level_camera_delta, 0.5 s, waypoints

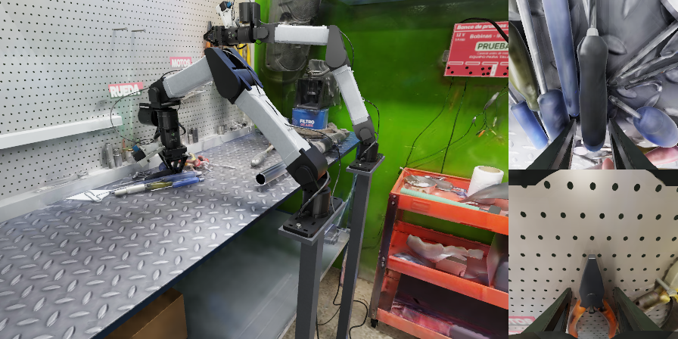R -164 -69 1249, -83 2 55, 55 -2 83, 60. L -248 337 862, 2 100 -1, -52 2 85, 44. Camera 352, 0 36 93, 100 0 0

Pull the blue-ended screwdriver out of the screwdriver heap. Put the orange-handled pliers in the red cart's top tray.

R499500498499500500453 L498498502500500500468
